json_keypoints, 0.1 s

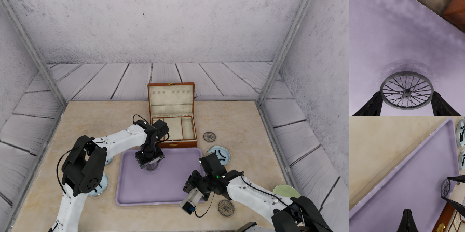R 200 -107 64, 16 62 -77, 45 64 62, 0. L 327 39 35, 0 -1 -100, 50 -87 1, 64. Camera -120 -51 869, 66 -2 -75, -1 -100 1
{"right": {"points": [180.2, -182.1, 155.6, 195.4, -113.8, 57.6, 204.3, -100.9, 70.0]}, "left": {"points": [327.4, 40.3, 155.0, 348.1, 3.0, 35.3, 306.5, 75.7, 34.8]}}

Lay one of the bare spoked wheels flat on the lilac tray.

{"right": {"points": [180.2, -181.9, 155.8, 195.5, -113.7, 57.7, 204.4, -100.8, 70.2]}, "left": {"points": [324.2, 39.0, 146.7, 344.0, 6.1, 26.5, 304.7, 73.6, 26.9]}}
